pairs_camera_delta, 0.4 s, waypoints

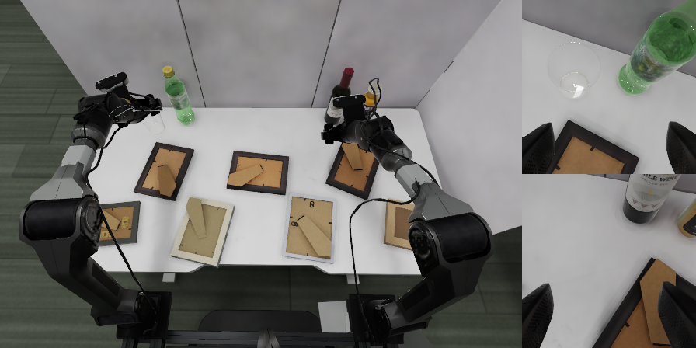R 227 -126 810, -8 -17 98, 98 -17 5, 72. L -331 -178 801, 2 -17 98, 94 -33 -8, 77. Camera 848, -1 -44 -90

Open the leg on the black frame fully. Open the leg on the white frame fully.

R: position x=-37 y=+152 z=-8 rotation rx=-10.0 ry=-1.0 rz=-9.9 grip=+5 | L: position x=-83 y=+120 z=+18 rotation rx=-16.6 ry=-1.2 rz=-24.4 grip=+6
